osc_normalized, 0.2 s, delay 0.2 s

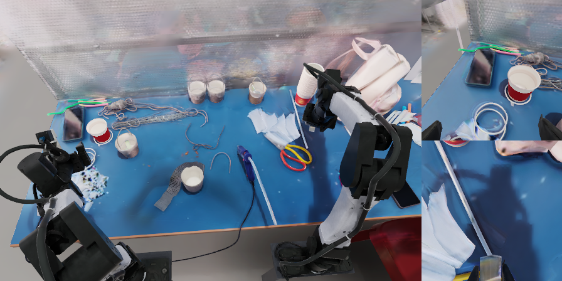R 424 -353 91, 32 -16 -93, -42 -91 1, 18. L 339 461 153, 90 25 -37, 27 -96 1, 88. Camera -95 36 828, 54 -2 -84, -7 -100 -1

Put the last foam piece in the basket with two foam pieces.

[0.098, 0.142, 0.038, -0.053, -0.083, -0.058, 0.67, 0.000, 0.000, 0.000, 0.000, 0.000, 0.000, -0.90]
